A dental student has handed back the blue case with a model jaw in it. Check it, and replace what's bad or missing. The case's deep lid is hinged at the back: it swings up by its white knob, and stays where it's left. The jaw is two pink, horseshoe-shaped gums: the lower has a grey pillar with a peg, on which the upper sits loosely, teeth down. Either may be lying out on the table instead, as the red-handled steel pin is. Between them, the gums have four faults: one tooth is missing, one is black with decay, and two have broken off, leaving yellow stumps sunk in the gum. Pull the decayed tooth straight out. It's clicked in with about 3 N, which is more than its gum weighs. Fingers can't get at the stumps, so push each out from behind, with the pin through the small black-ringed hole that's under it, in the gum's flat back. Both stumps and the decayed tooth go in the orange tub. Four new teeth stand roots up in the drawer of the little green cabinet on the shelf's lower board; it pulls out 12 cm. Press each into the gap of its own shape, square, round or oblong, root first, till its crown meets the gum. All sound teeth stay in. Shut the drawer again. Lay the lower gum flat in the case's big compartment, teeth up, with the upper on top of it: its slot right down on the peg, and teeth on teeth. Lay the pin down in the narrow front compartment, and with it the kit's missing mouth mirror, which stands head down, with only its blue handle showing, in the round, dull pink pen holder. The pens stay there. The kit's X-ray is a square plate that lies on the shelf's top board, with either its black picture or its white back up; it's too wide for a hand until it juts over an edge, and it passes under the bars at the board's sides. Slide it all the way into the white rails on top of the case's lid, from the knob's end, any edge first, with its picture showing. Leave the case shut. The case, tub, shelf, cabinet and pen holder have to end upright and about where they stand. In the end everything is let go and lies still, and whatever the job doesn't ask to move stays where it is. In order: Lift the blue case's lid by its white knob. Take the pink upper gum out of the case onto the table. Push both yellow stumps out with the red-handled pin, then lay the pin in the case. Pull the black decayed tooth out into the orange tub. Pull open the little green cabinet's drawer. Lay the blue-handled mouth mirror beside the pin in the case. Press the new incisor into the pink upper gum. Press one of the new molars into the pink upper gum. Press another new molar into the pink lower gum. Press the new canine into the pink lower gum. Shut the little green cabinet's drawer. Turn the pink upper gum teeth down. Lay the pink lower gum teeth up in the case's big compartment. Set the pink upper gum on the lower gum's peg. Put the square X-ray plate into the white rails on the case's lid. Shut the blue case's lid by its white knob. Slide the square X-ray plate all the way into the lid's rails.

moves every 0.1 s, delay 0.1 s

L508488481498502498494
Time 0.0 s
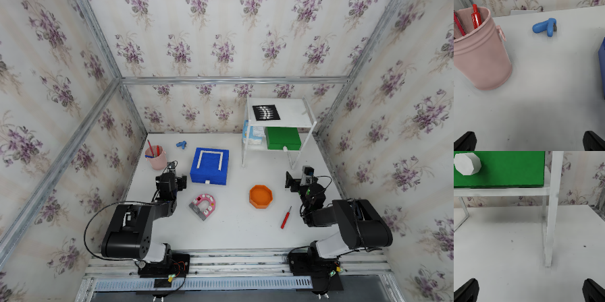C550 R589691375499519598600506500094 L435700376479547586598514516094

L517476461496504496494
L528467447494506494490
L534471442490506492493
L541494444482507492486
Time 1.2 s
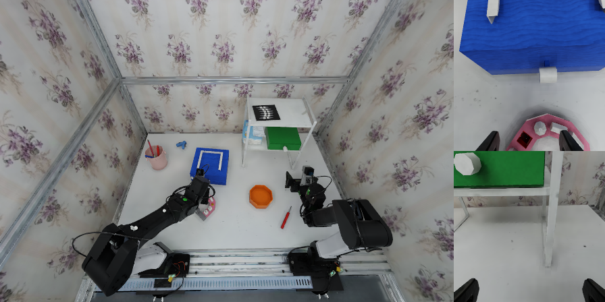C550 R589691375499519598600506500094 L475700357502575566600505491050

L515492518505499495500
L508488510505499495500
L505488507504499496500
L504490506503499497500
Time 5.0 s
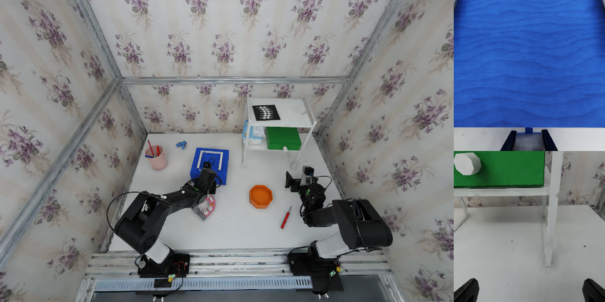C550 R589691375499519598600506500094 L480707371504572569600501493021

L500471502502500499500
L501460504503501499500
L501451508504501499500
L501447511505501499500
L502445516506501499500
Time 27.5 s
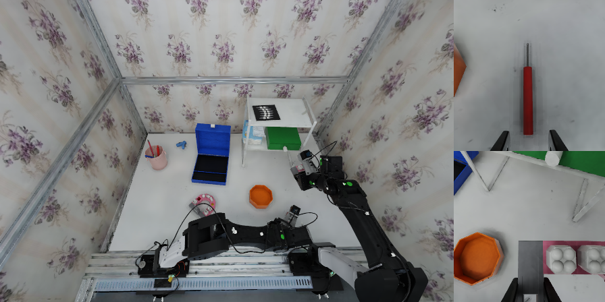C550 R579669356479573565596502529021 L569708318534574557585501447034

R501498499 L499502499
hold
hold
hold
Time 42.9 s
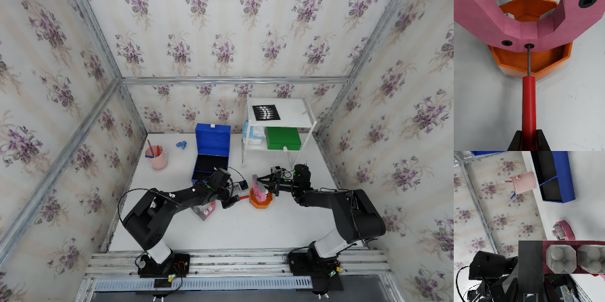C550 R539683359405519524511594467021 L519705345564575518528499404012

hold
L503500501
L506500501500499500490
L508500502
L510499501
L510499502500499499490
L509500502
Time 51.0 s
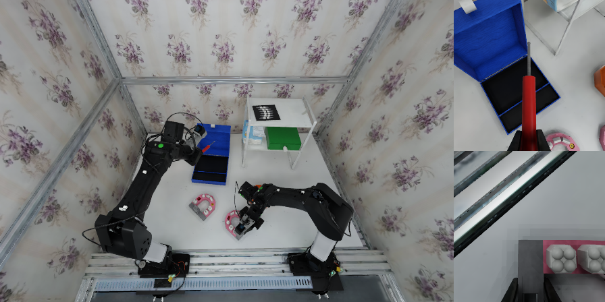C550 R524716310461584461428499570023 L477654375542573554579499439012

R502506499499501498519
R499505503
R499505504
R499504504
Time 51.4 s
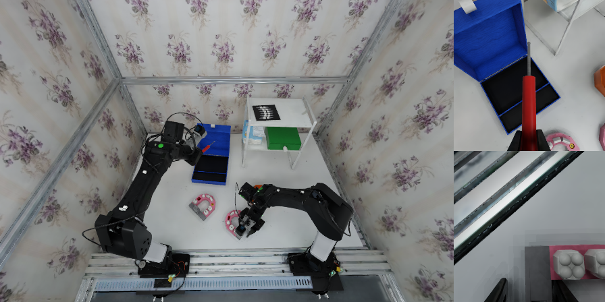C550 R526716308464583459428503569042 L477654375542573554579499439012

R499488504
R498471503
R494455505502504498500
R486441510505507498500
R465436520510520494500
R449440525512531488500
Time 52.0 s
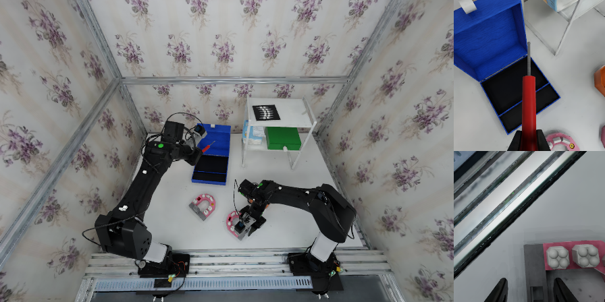C550 R521703310468587463435508576042 L477654375542573554579499439012

R441451529513543486500
R439461533513552487500
R442475536512558491500
R441480538513561497500
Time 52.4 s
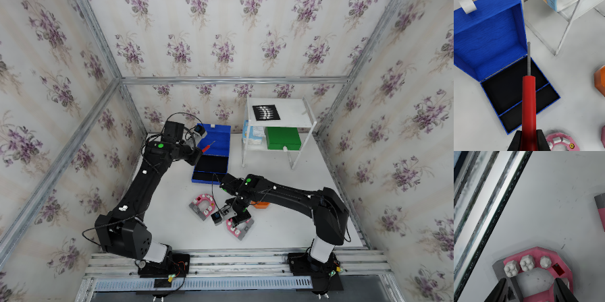C550 R504695315474596486474507596042 L477654375542573554579499439012

R438484540514562505500
R433484541515562512500
R431487542515560520500
R429488542515559526500
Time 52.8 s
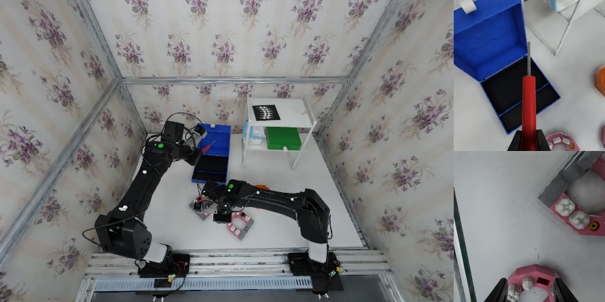C550 R492699320479597508521497598042 L477654375542573554579499439012

R432489540513553530500
R433487538512548532500
R445479532511534529500
R455470525510521525500
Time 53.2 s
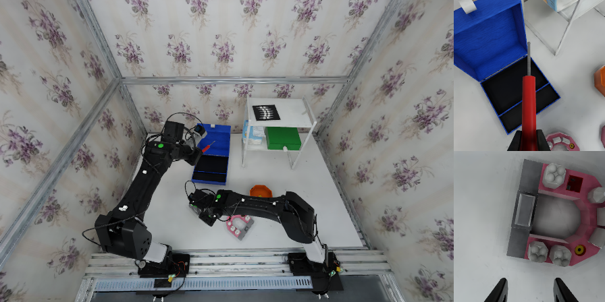C550 R481708327477593527562493578042 L477654375542573554579499439012

R464463519509512521500
R468463516508507518500
R470464514507504516500
R471465512507502516500
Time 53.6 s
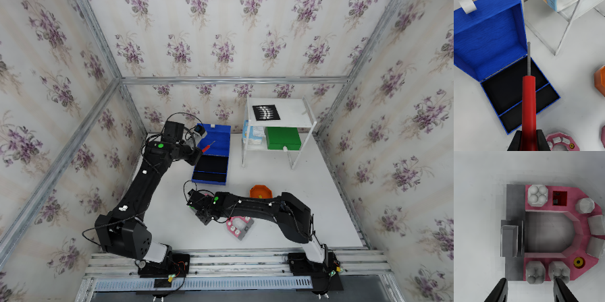C550 R477705330472591532570496572042 L477654375542573554579499439012

R474470510506501514500
R483479507505501510500
R488483504503500507500
R492487502502500505500
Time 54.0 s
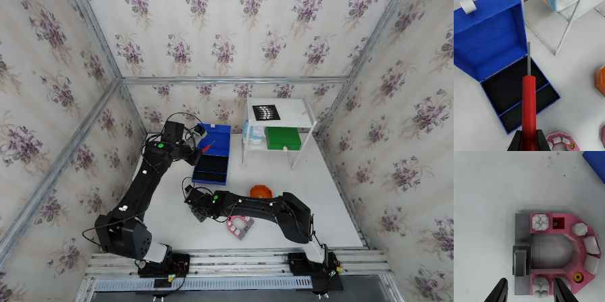C550 R472701332466587536571498571042 L477654375542573554579499439012

R496490501501499503500
R499493500
R500494500
R501495500
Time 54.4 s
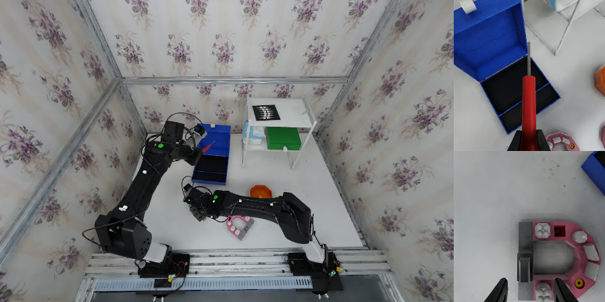C550 R471700332464586537571499571042 L477654375542573554579499439012

R501498499
hold
R501502500
R501502500
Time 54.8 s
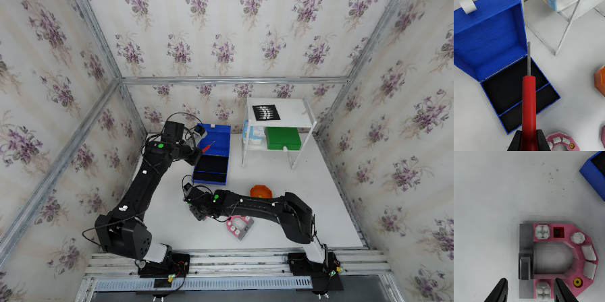C550 R471699332463585537570499571042 L477654375542573554579499439012

R501502500
R501502500
R501502499
R501502499
R501502499
R501502499
R497511499500500500500
R494517499501500501500
R493520499
R494526500
R496529500
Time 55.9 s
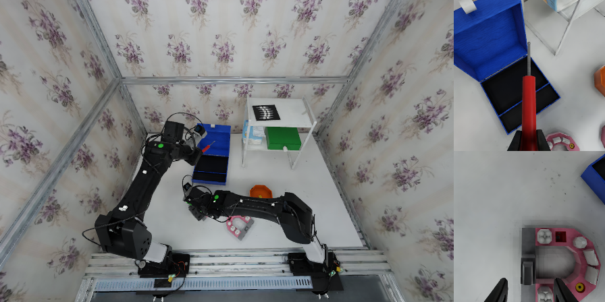C550 R469698332460583538570501571042 L477654375542573554579499439012

R497532501
R499535501499501497500
R500534501499501496500
R500533501499501496500
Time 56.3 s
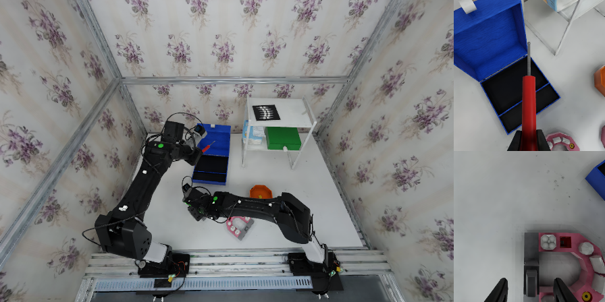C550 R468702333460583538570501571042 L477654375542573554579499439012

R500531501499501497500
R500530501499501497500
R501527501499501497500
R502526500499501496500
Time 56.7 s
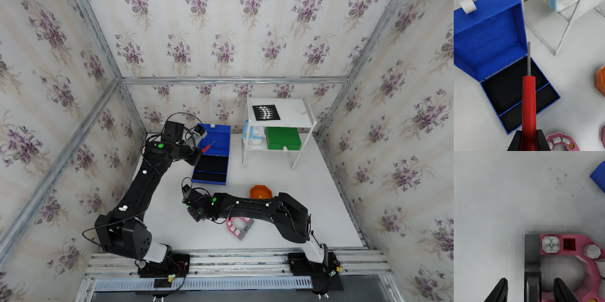C550 R467704333459583538570501571042 L477654375542573554579499439012

R503525500499501496500
R504524500499501496500
R504523500499501496500
R504523500499501496500
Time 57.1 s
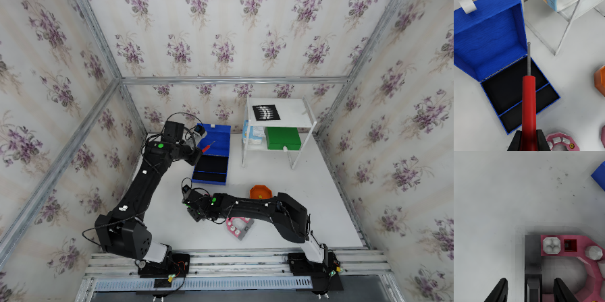C550 R467705333460583538570501571042 L477654375542573554579499439012

R504521500499500496500
R504514500
R501505500500500500460
R499498501501500501460
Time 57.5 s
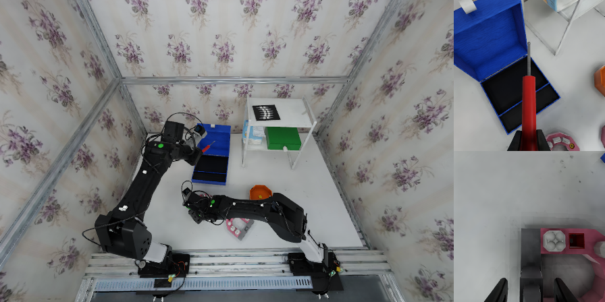C550 R468711333463585537570499571020 L477654375542573554579499439012

R499497501501500501481
R499497501501500501485
R499497501500500501485
R499497501500500501485
R499497501
R499497500
R499497500
R499497500
R499497500
R499497500
R499497499
R499497499
R499498500
R499498500
R499498500
R499498499
R499498500
R499483500
R499468500
R500453500
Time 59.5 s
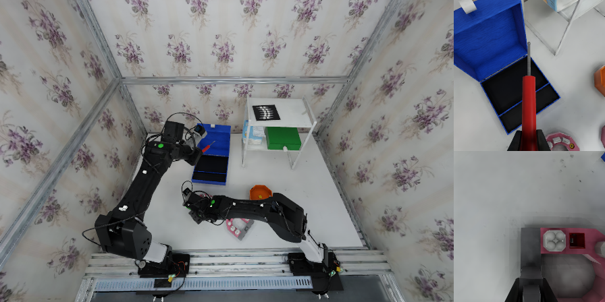C550 R468710332464586536570499572017 L477654375542573554579499439012

R500439501500501502490
R510432505496506510490
R522432508491512517490
R539439514484519526490
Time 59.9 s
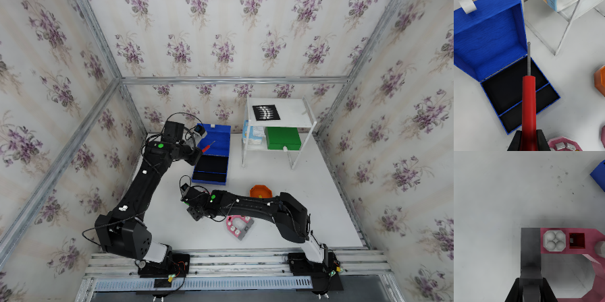C550 R469695332458584534571506570017 L477654375542573554579499439012

R548448520479523532490
R548454521476524537490
R541453520475523542490
R536451518477520546490
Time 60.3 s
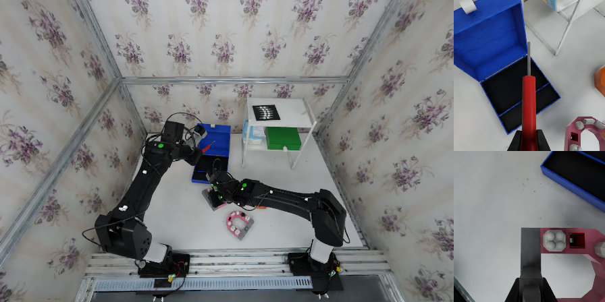C550 R490684340445578531581540544017 L477654375542573554579499439012

R535448518478517548490
R538448520480513549490 L513519484500507501490
R540447521482510550490 L526538468499515501490
R545450522485505550490 L536552456499521502490
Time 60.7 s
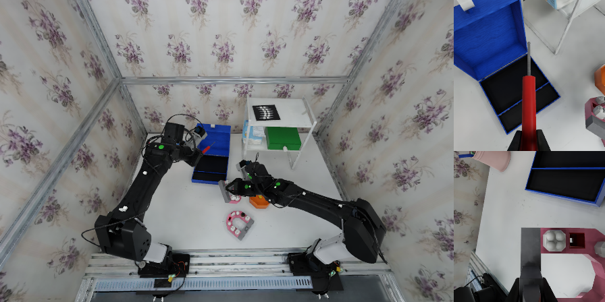C550 R511676349422553532559581508017 L480663368545575548575498434012

R549452520488501549490 L542549456501524501490
R551455519492495545490 L544544460504525499490
R553457517495491542490 L544543461504525498490
R545462511500487534490 L543542462504524498490
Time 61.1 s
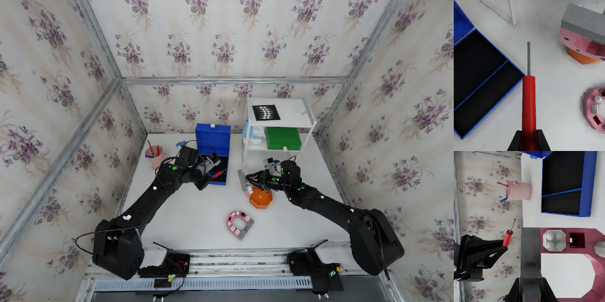C550 R531671358411526536525596492017 L491680352552578534559497419012

R538472506502484525490 L542541463504523498490
R523484498503484516490 L539532473505519497490
R513492494504485511490 L536524483505515497490
R505504491504488507490 L537516501504509496490
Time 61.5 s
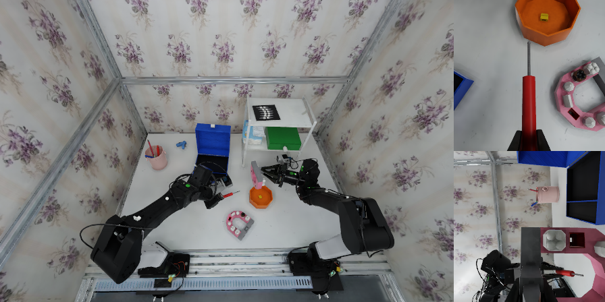C550 R543667363405507530504600491017 L503694340558578523540498408012

R503514494503492504490 L539516510503505497490
R502518496503495502490 L527511511502502498490
R501517499503497502490 L516502511502500498490
R501517500503498501490 L508493511503498497490
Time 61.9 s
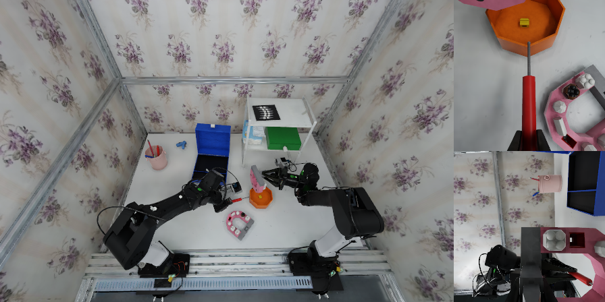C550 R543674361403504524502600492017 L511700339560578519533498406012

R501519501503498501490 L506492510502498498490
R501512501503498501490 L504494509
R501505501503499501490 L504495508
L503497506
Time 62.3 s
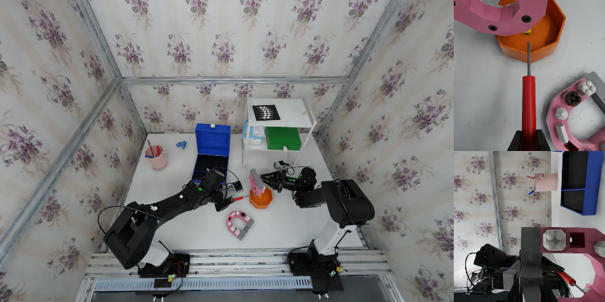C550 R543679360403503523502600493017 L512698341561576521534499406012

R501498501 L501501503
R501499502 L500502501
hold
R501501502
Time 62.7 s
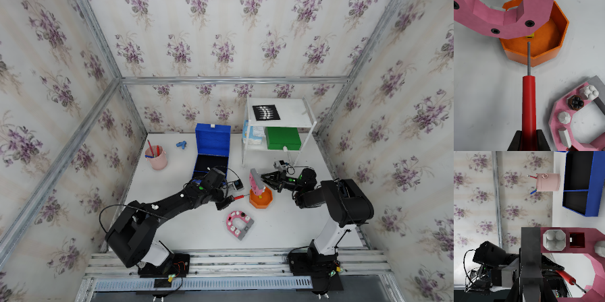C550 R543678360403502523501600495017 L512698342561577522535499406012

R501501502
R500501502
hold
R500499502
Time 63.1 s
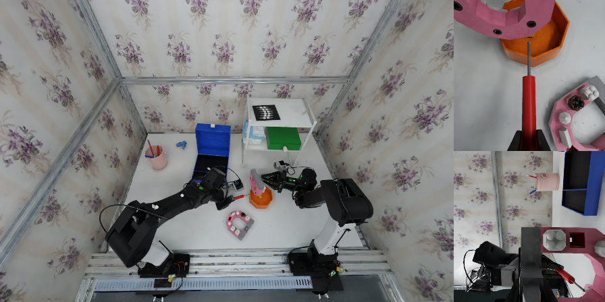C550 R544679360403502523501600494017 L512698342561577522535499406012

R500498502
R500498502
hold
hold
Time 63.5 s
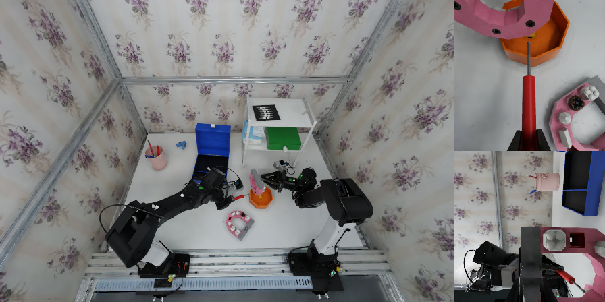C550 R544679361403502523501600494017 L512698342561577522535499406012

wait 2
R500501499 L503500502501501499490
R500502499 L506500504501502498490
R500502498 L506500504501503498490
R500502498 L508499504501503498490
R500502498 L509498502501503498490
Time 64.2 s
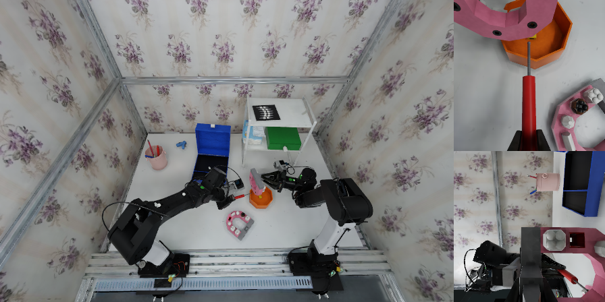C550 R544679361403502523501600494017 L514699343561576522535499406012

R500502498 L508498501501503498490
R500502498 L509498499500503498490
R500502498 L509498499500502498490
R500502498 L508498498
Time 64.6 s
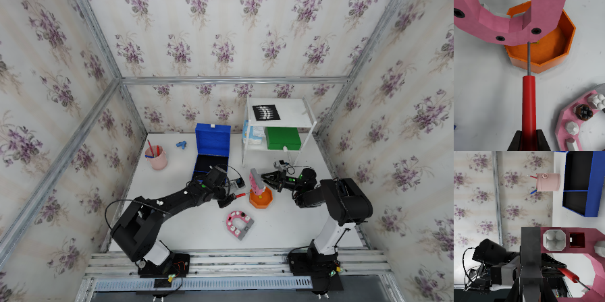C550 R544678361403502523501600495017 L515699345561576523535499406012

R500502499 L506498498
R500502499 L505499497
R500502499 L504499497
L504499496
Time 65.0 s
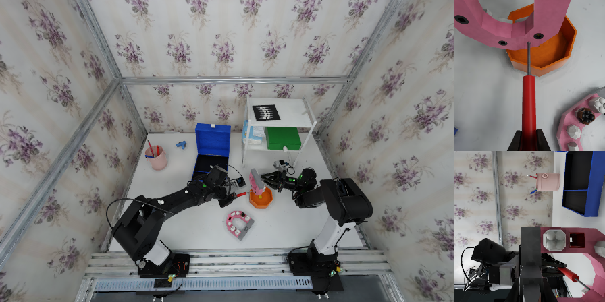C550 R544679361403502523501600495017 L515698345562575523535500406012

L504499496
L503499496
L502499498
L501500498
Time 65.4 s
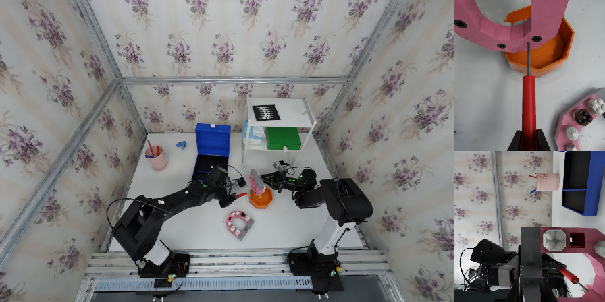C550 R544679360403502523501600494017 L516698345562575522534499406012

hold
hold
hold
hold
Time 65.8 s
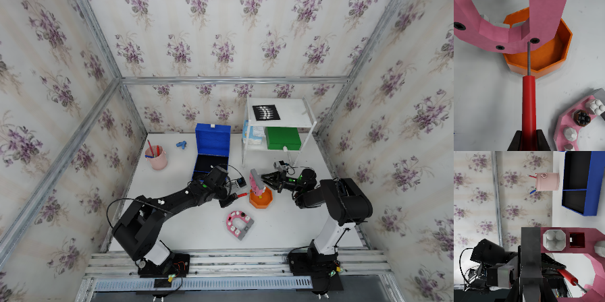C550 R544679360403502523501600494017 L517698344563575521534499406012

L493501497
L487501495
L487501495
L484500493
L483499494
L482501493
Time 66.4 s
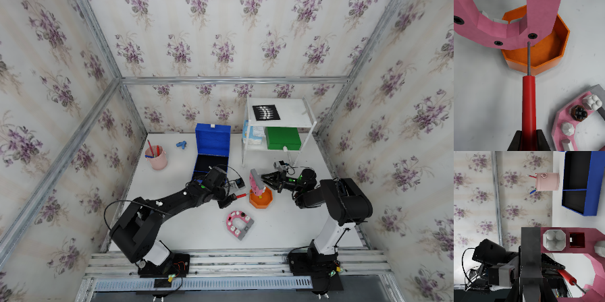C550 R544679360403502523501600494017 L514698343564574521534498406012

L484502493
L491503495
L496503496
L497503497
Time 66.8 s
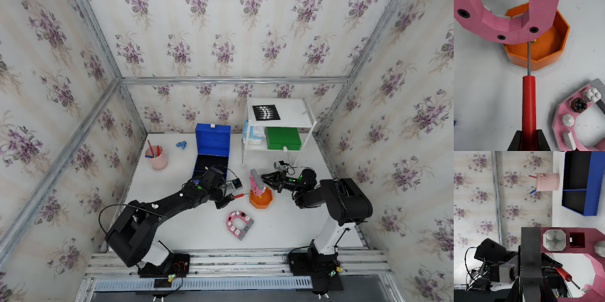C550 R544679360403502523501600494017 L512698343564574522534498406012

L500503498
L502503499
L502503500
L501502501
hold
L499499502
L499499502
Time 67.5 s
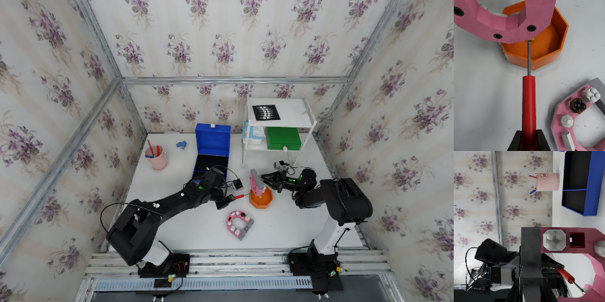C550 R544679360403502523501600494017 L513698343564574521533498406012

L499500502
L498501501
L497503500
L498503500
